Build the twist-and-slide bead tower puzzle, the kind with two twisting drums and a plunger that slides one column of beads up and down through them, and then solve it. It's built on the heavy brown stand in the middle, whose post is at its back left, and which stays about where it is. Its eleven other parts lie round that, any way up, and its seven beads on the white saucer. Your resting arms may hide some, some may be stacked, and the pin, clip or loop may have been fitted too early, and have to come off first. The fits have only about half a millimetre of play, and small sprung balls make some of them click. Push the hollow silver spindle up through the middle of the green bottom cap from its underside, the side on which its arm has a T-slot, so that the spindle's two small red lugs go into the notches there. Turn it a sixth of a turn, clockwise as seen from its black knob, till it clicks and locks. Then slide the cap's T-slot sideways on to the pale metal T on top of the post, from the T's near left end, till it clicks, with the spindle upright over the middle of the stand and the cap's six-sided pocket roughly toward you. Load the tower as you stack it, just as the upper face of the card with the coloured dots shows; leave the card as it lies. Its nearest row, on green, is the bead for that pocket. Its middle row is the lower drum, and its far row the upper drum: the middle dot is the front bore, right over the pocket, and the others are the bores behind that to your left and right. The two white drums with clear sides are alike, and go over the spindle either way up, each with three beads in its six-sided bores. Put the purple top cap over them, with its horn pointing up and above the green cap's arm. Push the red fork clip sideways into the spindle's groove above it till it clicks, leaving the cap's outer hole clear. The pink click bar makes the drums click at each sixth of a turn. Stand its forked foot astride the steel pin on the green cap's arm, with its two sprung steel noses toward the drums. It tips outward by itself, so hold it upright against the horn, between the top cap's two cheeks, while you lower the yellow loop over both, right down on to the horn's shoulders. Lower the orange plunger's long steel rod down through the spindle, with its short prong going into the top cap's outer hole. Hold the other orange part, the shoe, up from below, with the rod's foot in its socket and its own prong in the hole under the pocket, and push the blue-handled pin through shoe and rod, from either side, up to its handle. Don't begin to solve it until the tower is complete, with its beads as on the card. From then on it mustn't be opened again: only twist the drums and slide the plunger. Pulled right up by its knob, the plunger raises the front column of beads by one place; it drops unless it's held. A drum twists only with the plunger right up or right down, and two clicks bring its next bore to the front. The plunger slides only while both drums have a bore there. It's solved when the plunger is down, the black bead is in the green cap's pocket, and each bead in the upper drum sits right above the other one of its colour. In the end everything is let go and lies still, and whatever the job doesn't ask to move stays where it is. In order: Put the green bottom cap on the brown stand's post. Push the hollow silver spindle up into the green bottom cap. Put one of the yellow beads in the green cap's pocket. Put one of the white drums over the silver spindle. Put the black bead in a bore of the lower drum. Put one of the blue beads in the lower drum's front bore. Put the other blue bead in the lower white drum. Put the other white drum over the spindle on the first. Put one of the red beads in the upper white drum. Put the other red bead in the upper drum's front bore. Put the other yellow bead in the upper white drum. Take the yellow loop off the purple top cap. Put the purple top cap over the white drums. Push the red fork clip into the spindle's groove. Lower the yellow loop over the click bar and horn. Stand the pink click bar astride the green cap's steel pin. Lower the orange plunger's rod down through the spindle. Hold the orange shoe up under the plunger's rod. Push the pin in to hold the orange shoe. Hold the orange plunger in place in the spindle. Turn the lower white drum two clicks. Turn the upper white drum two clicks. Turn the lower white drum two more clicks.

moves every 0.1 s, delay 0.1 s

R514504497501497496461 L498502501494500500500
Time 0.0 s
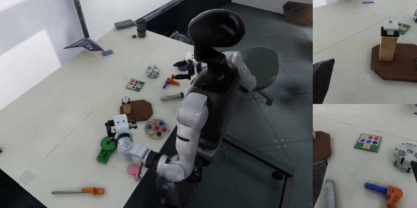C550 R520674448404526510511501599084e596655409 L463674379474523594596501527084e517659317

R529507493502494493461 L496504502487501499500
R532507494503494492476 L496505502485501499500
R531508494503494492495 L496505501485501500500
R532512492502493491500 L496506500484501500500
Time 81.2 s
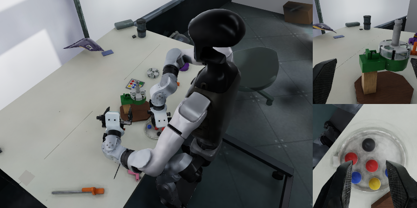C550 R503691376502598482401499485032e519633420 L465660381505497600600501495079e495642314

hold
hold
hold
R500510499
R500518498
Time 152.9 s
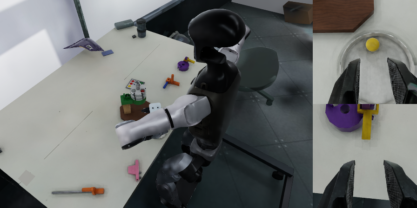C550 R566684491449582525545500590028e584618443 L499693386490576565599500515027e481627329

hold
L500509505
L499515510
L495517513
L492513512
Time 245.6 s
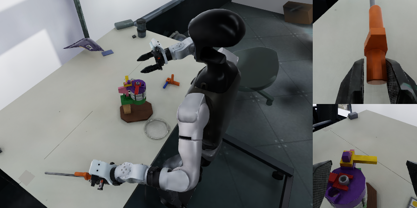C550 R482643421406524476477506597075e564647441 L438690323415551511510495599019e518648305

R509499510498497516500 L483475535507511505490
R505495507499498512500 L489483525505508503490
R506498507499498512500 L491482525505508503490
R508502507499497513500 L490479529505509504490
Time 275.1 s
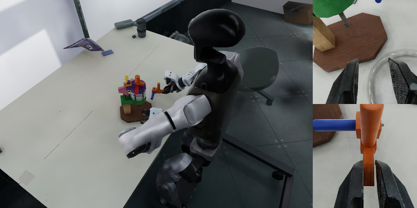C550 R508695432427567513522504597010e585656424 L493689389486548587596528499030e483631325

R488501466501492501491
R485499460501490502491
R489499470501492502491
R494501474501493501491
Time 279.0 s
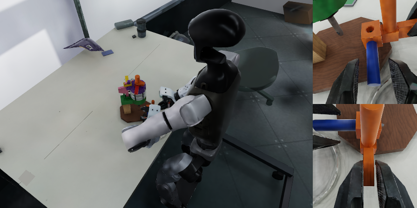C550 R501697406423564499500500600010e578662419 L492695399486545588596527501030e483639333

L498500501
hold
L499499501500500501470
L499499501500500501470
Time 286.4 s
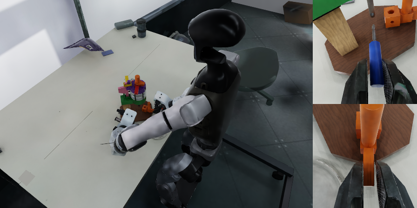C550 R496700405428564525533500594010e570666411 L474693391519547586592523468012e483639333

hold
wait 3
R498501501
R496502501
R494503502
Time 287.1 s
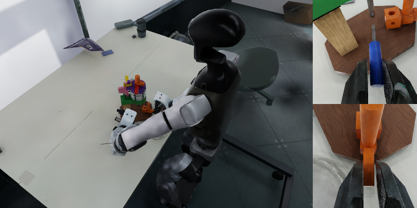C550 R496700404428565525533500594010e570666411 L474693391519547587592523468012e483639333

R493502503
R493502503
R493501503
R493500503
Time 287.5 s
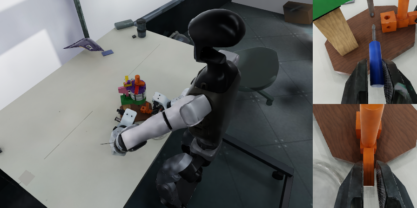C550 R494701404428565525533501594010e568667411 L474693391519547587592523468012e483639333

R494500504
R494500503
R495500503
R495500503
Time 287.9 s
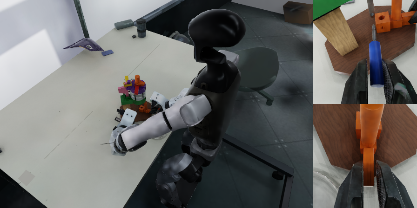C550 R492701405428564525533500594010e567667411 L474693391519547587592523468012e483639333

R494500503
R494500502
R495500502
R496500502
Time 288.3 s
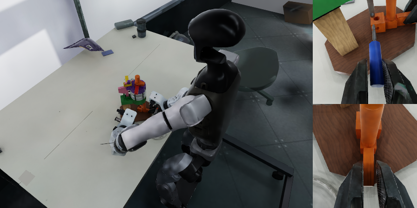C550 R490701406428564526533500594010e565667411 L474693391519547587592523468012e483639333

R496500502
R497500501
hold
hold
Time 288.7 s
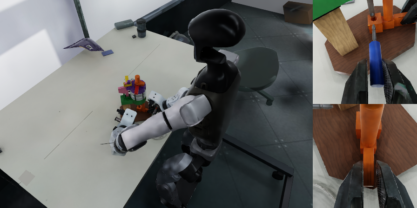C550 R489701406428564526533500594010e564667412 L474693391519547587592523468012e483639333

hold
R499499501
R499498501500500501491
R499497501
R499495501
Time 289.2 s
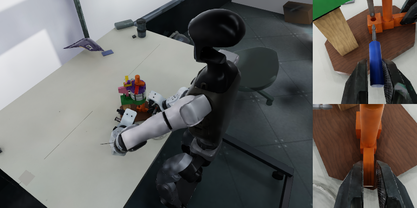C550 R489701407428564525533500594010e564667412 L474693391519547587592523468012e483639333

R500495500
R500495501
R500496501 L501500501
R501496501 L501500502
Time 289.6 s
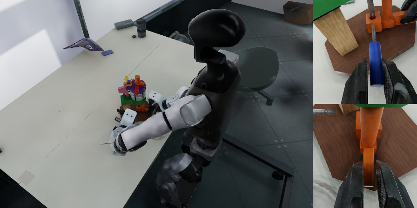C550 R489700406427564525533501595010e564667412 L474693391519547587592523468012e483639333

R500496501 L501500504
R500495501 L502501505
R500496501 L502501505
R500495501 L502501505
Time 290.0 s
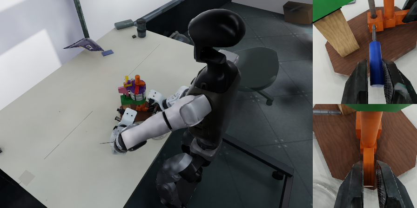C550 R489699406427564525533501594010e564667412 L474693392518546587592523468012e483639334

R500495500 L501500505
R500494500 L502500505
R499493500 L501500504
R499492500 L501501502
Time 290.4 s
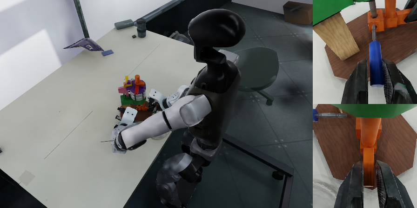C550 R489698406427564525533501594010e564667412 L475693394518546587592523468012e483639334

R499491500
R499491500
R499493500
R499496500
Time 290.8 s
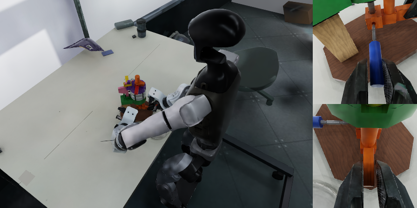C550 R489696407427564525533500594010e564667412 L475693394519546587592523468012e483639335

R499496499
R499496500
R499496500
R498497499
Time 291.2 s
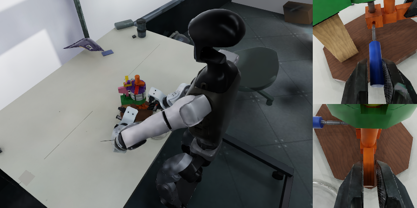C550 R490695407428564525533500594010e564667412 L475693394519546587592523468012e483639335

R499498500
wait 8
L501500502
L502501503501500498490
L503501503
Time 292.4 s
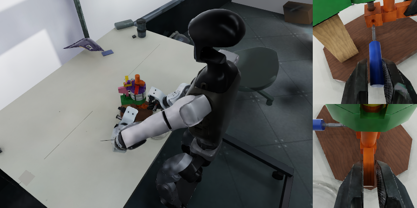C550 R489695407427564525533501594010e564667412 L475693395519547586592523468012e483639335

L501500502
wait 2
L500500501
L500500502
L500500502
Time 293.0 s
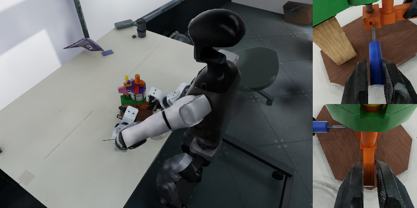C550 R489695407427564525533501594010e564667412 L476693396520546587592522467012e483640336

L500499501
hold
L501499501
hold
L501500501
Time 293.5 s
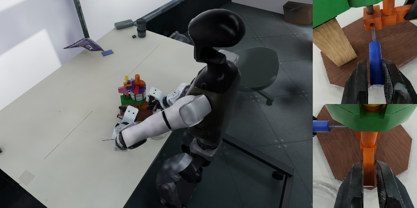C550 R489695407427564525533501594010e564667412 L476693396519545587592522468012e483640336

L501502500
L501502500
L501502501
L501502502
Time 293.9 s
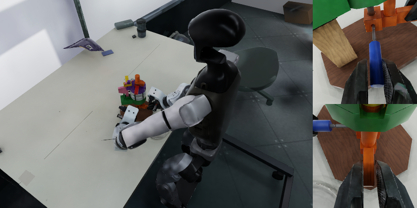C550 R489695407427564525533501594010e564667412 L476693397519545587592522469012e483640336

L501501502
L500500501
L501499501
hold
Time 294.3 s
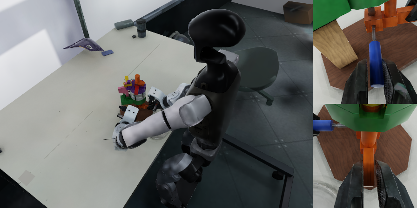C550 R489695407427564525533500594010e564667412 L476693397519545587592522468012e483640336

L501500501
hold
hold
hold
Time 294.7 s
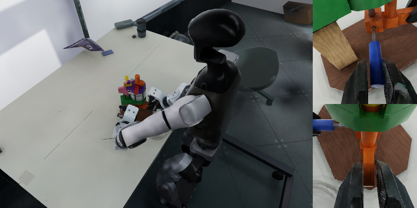C550 R489695407427564525533500594010e564667412 L476693397519545587592522468012e483640336

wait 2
L501501501
L502501504
L502501506
L503501507
L503500507
L503500506
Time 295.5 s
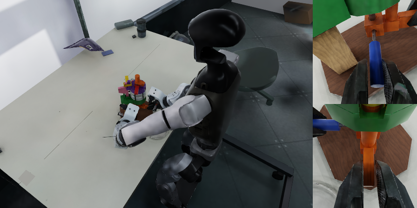C550 R489695407427564525533500594010e564667412 L476693399519545587592522468012e483639337

R499500499 L503500507
L504501507
R499500498 L504501507
R499500498 L503501507
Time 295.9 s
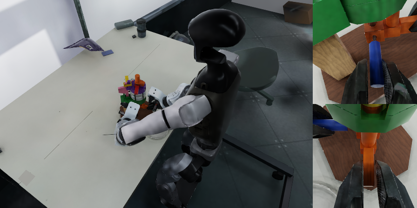C550 R489695407427564525533501594010e563667412 L477693401519545587592522469012e482639338

R499500497 L503500507
R499500496 L503500508
R499500497 L503500508
R499500498 L504500508
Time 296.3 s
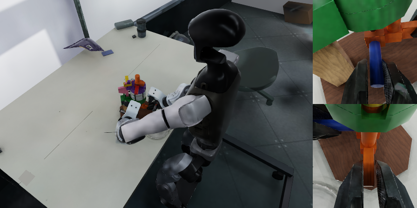C550 R489695407428564526534500594010e563667412 L478693403519546587592522468012e482639339

R499499497 L503500506
R499499497 L503499505
R498499497 L503499505
R499499497 L503499505
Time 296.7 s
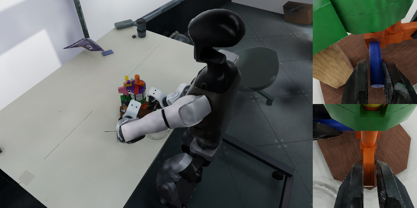C550 R489695407428564527535499594010e563667412 L478693404519546587592522468012e482639340

R499499497 L503499505
R499499497 L502499504
R499499497 L503499505
R499499497 L502499505
R500501499500500500514 L501500503
R500503502500500500512 L500501501500500500490
R501503503501501499508 L500500501501500500514
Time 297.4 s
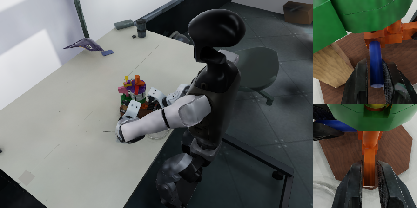C550 R489695406427563525533501594017e563667412 L478694404519547586592522468012e482639340

R503504507502502498500 L500500500501500500512
R505503507503502498500 L500500501501500500509
R509502508503503497500
R519495505503503497500 L501499499
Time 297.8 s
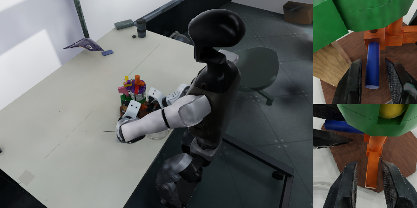C550 R488694404425562523532503595022e564667412 L478694404518547586592523468023e482639340

R529489502503503496500 L501498497
R527486505501497501540 L500496493
R520486509500492507540 L499494491
R513487512499490512540 L498491484
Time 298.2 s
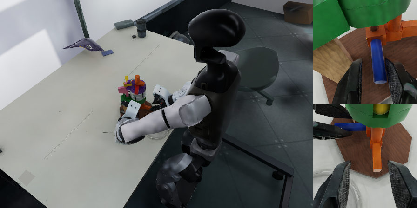C550 R495688403423560520529505596045e569666413 L477693402518547586592523469023e482638338

R508485510498490515529 L498487478
R505485510499490516516 L499477477496505498517
R503485509500491517505 L501469479492510497517
R501491509501495511500 L504479487493508497509
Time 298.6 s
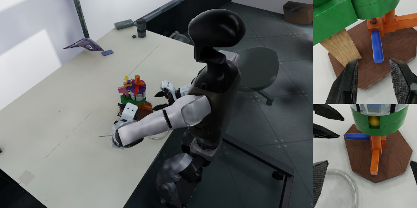C550 R497682404410544504511514598083e579661421 L475687394520550585591522465034e481632333

R500494509503497510500 L507480491493506495500
R499495509504497510500 L506472492492507495500
R499496510505498510500 L502469493492506496500
R497498510507502509500 L506470496492505495500
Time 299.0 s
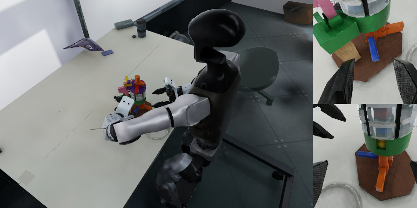C550 R495676403404527495499516599083e582659423 L474677390528557578588517456039e480621329

R495498511508505509500 L507467498492504495500
R494498511509506509500 L506462499492503496500
R498502512507505504500 L506477500494502496500
R499504515507509502500 L506477503495501496500e504491494
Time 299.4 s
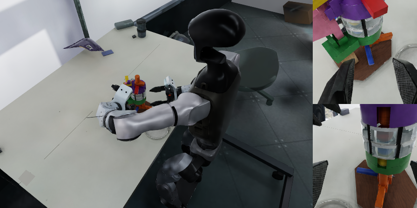C550 R492672403401513496497510599083e581660421 L475664390533562571586510450039e482611326

R499504519507514502500 L505470506495500496500e505490495
R498504521508517502500 L504459510496500498500
R500506518507512500500 L506459516496498498500
R503509514505508497500 L507465517495496498500
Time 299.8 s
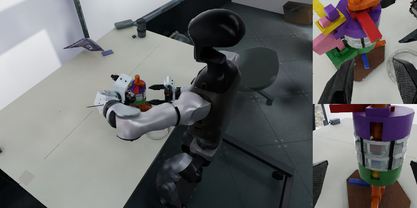C550 R491670405400507505505506600083e580662418 L477655391535566567586505450039e484607325

R504510511504505496500 L507470518496495497500
R504510511503505496500 L506477515497496497500
R504510510503504496500 L504487516498494499500
R503510510503504496500 L503494517499494501500
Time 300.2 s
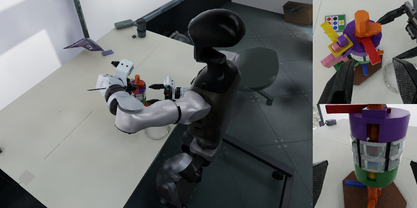C550 R491670406401506509509504600083e580662418 L478644396533569565589500455039e484601327

R502508508502503497500 L503498517500494501500
R502505506501502498500 L503498515501495501500
R501503504 L503498513501496501500
R501501502 L502497512501496501500
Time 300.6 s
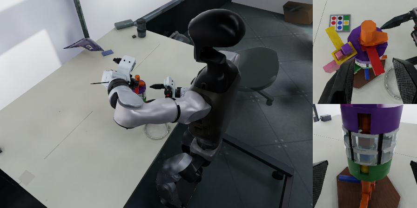C550 R491672408401508511511502599083e580662418 L479645401527571565592500462039e484600330

L503497512501497501500
L503496512501497501500
L502496511501497501500
L501496508
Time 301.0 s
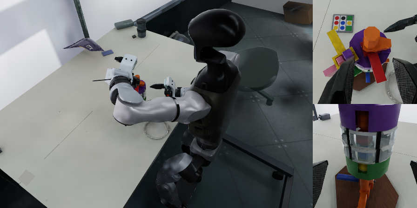C550 R491673408401509512512501599083e580661418 L480646403524571566594501465039e483599332

L501496506
L501495505
L501495505
L501495504
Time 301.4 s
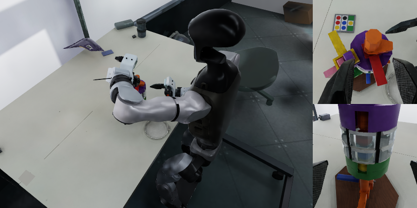C550 R491673409401509512512502599083e580661418 L480646404522572566595501468039e483599332

L501495504
L500496503
L500497502
L499498501
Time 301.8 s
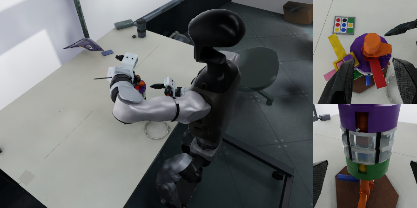C550 R491672408401509512512502599083e580661418 L480645405522571567594502467039e483599333

hold
hold
hold
hold
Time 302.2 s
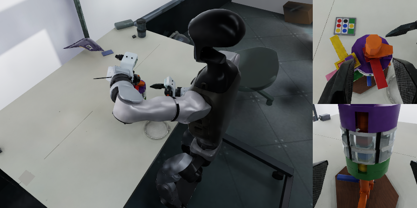C550 R491672408401509512512502599083e580661418 L480644405522571567594502467039e483599333

R492501500500502500500 L502506505500501500500
R485501501500503500500 L504511510500502500500
R481503501500504499500 L504514513
R482505501501504498500 L503512512501501501500
R484506502501504498500 L502511511
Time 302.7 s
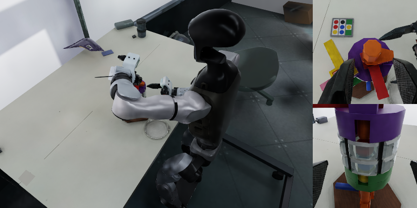C550 R487672409401508515515502599083e576663417 L482648409523571566594502465039e482600336

R486505502501503499500 L502509509
R491504502 L500506506
R493502502500502499500 L500504503
R492501502500503499500 L500503503
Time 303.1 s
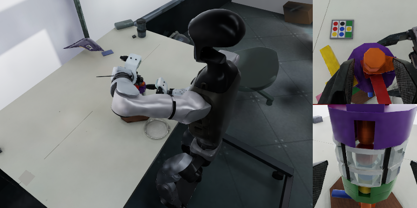C550 R483673409402508518518502598083e572665415 L482651411523571566593503464039e481601339

R491501501 L501503503
R491502501501502500500 L501502502
R491502502501502500500
R493501501
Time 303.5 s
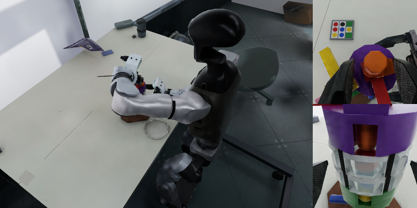C550 R480674410403509521521502598083e569666415 L482651412523571566593503464039e481602340

R495500501 L500501500500500499470
R497499500 L500501500500500499470
R498498500 L500501500500500499482
R498498500 L500501499500500500490
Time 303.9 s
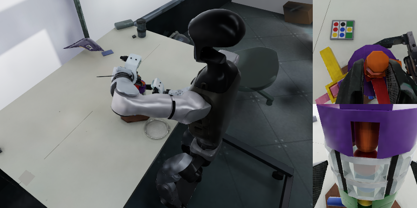C550 R479674410403509522522502597083e568666414 L482652412523571566594503465019e481602340

R498498500 L500501499500500500490
R498498500 L501501499500500500490
L501501499
hold
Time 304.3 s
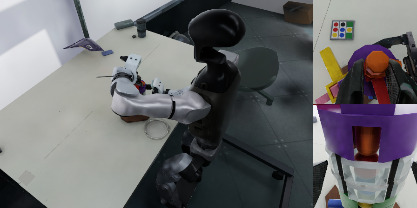C550 R479674410403509522522502598083e568666414 L482652412523571567594503465019e481602340

hold
hold
R500501500500500499481
R500501500500500499481
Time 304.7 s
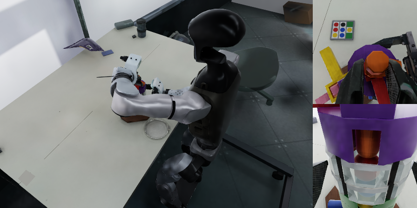C550 R478674410403508522522502598079e567666414 L482652412523571567594503465019e481602340

R500500500500500500490
R500500499500500500493
R500500499500500500493
R500500499500500500493
R500500498500496500490
R501500498500492500490
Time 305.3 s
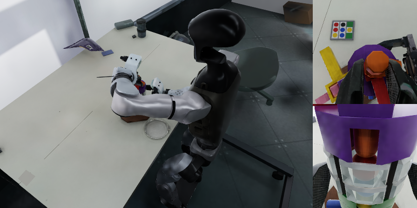C550 R478674410403509522523501597072e567666415 L482652412523571567594503465019e481602340

R501500498500488500490
R500500498499487500490
R500500498499487500490
R501500499499488500490
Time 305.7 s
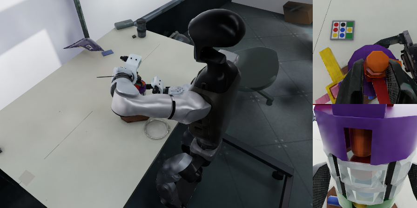C550 R478674410401509510510500599072e568664419 L482652412523571567594503465019e481602340

R501500499500488500490
R500500499500488500490
R500500499499487500490
R500500499499487500490
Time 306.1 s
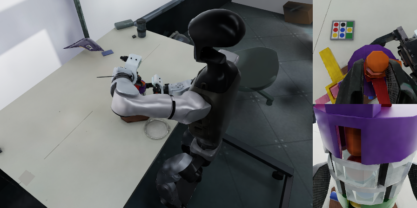C550 R478674410400509496496500600072e569662423 L482652412523571567594503465019e481602340

R501500499499487500490
R501500499500488500490
R501500500500488500490
R501500500500488500490
